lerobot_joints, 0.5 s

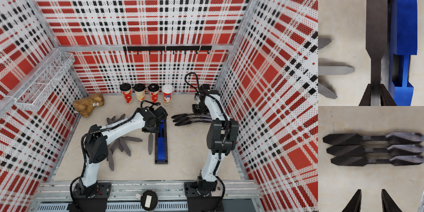R joints -4 110 98 -65 -2 -9, 417 -327 146, 23 2 -97, 9 -100 0, 31. L joints -52 119 107 -66 -17 -49, 315 -18 128, 34 3 -94, -2 -100 -4, 14. Camera -131 -67 883, 64 0 -76, -1 -100 -1
{"right_j1.pos": -4.2, "right_j2.pos": 109.5, "right_j3.pos": 98.3, "right_j4.pos": -65.2, "right_j5.pos": -2.1, "right_j6.pos": -8.8, "right_grip.pos": 33, "left_j1.pos": -51.8, "left_j2.pos": 119.3, "left_j3.pos": 106.8, "left_j4.pos": -66.1, "left_j5.pos": -17.0, "left_j6.pos": -48.7, "left_grip.pos": 15}

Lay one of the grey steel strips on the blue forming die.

{"right_j1.pos": -4.2, "right_j2.pos": 109.5, "right_j3.pos": 98.3, "right_j4.pos": -65.2, "right_j5.pos": -2.1, "right_j6.pos": -8.8, "right_grip.pos": 33, "left_j1.pos": -55.6, "left_j2.pos": 128.0, "left_j3.pos": 118.7, "left_j4.pos": -69.5, "left_j5.pos": -16.4, "left_j6.pos": -53.6, "left_grip.pos": 0}
